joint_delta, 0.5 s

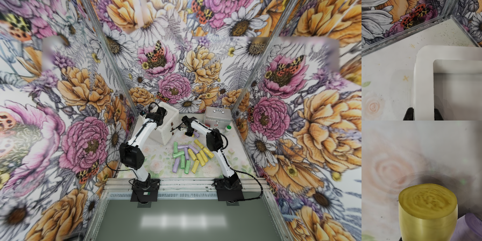R joints 33 142 124 -67 6 -36, 428 -44 30, 13 -5 -99, 92 -36 14, 27. L joints -18 98 95 -68 -45 -71, 387 305 259, 44 60 -67, 85 -51 11, 17. Camera -128 55 901, 65 -1 -76, -1 -100 1

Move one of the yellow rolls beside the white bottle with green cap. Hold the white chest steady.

R352272284478474361484 L506501512495508501486
